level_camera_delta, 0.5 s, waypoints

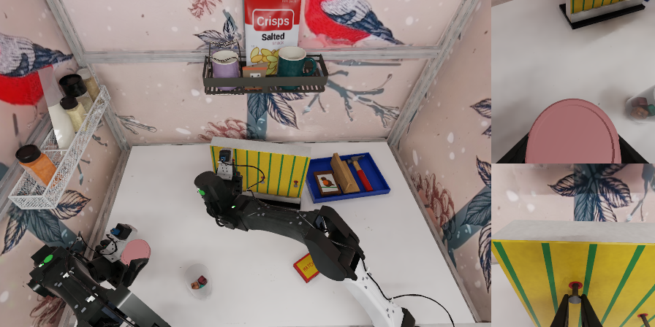R -52 686 578, 15 17 97, 99 -1 -15, 13. L -304 738 311, 41 66 63, 84 0 -55, 74. Camera 888, -1 76 65, 100 1 0

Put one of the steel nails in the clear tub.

R498501478502506500497 L500500500500500500486
